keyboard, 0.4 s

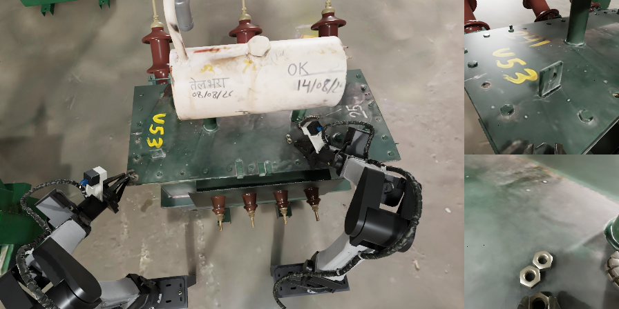R 208 798 368, -66 49 57, 69 8 72, 14. L -332 748 236, 55 26 80, 83 -9 -54, 15. Camera 803, -1 92 38, 100 1 0

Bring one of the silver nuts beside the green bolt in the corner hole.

R> x5 L> x15
